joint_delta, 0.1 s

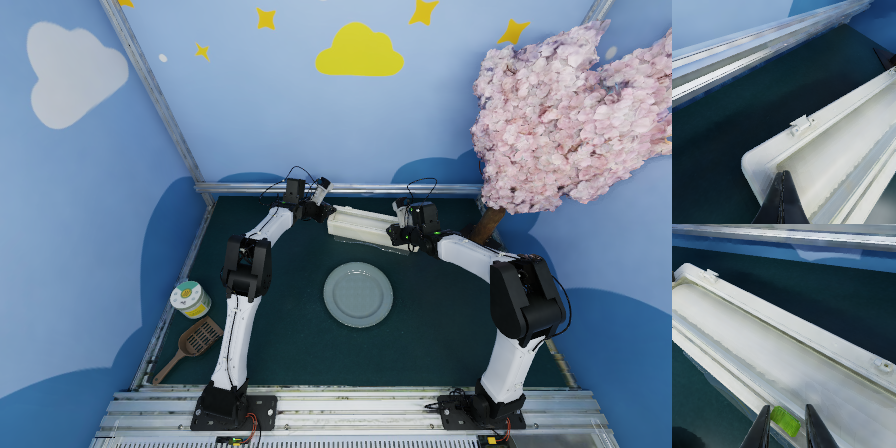R joints 15 113 75 -4 -8 3, 507 -140 93, 68 34 -66, 33 -93 -14, 26. L joints -11 145 123 -17 40 11, 605 66 89, 43 -75 -49, -75 -61 26, 0. Camera -48 64 800, 64 -1 -77, 0 -100 1

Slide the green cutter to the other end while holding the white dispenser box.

R552553579472536538493 L501508499499497504500
